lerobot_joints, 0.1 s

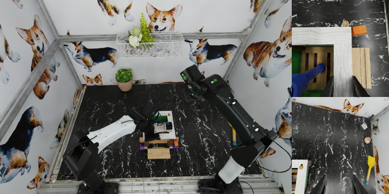R joints 29 96 113 -78 27 17, 365 -189 313, 59 -20 -78, 1 -97 25, 42. L joints -44 94 71 -43 21 42, 230 -7 137, 2 -52 -86, -100 1 -3, 30. Camera -130 61 891, 64 -1 -76, -3 -100 -1
{"right_j1.pos": 28.8, "right_j2.pos": 96.2, "right_j3.pos": 112.8, "right_j4.pos": -78.1, "right_j5.pos": 27.3, "right_j6.pos": 17.2, "right_grip.pos": 45, "left_j1.pos": -44.0, "left_j2.pos": 93.9, "left_j3.pos": 71.1, "left_j4.pos": -42.7, "left_j5.pos": 20.8, "left_j6.pos": 41.8, "left_grip.pos": 31}

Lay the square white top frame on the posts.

{"right_j1.pos": 28.8, "right_j2.pos": 96.2, "right_j3.pos": 112.8, "right_j4.pos": -78.1, "right_j5.pos": 27.3, "right_j6.pos": 17.2, "right_grip.pos": 44, "left_j1.pos": -44.6, "left_j2.pos": 93.5, "left_j3.pos": 70.8, "left_j4.pos": -43.8, "left_j5.pos": 21.1, "left_j6.pos": 41.0, "left_grip.pos": 0}
